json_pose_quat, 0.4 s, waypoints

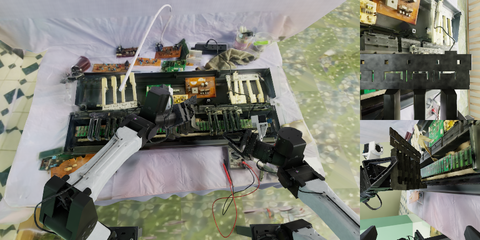R 302 -122 193, 48 82 -32, 1 -37 -93, 94. L 404 23 186, 44 -63 -65, -1 -72 69, 65. Camera 58 43 842, 44 0 -90, -2 -100 -1
{"right": {"position": [0.302, -0.122, 0.193], "rotation": [0.546, -0.800, 0.138, -0.207], "gripper": 0.094}, "left": {"position": [0.404, 0.023, 0.186], "rotation": [0.365, 0.904, 0.080, 0.209], "gripper": 0.065}}

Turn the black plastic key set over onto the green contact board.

{"right": {"position": [0.287, -0.174, 0.206], "rotation": [0.401, -0.882, 0.109, -0.221]}, "left": {"position": [0.431, 0.041, 0.131], "rotation": [0.094, 0.976, 0.038, 0.192], "gripper": 0.048}}
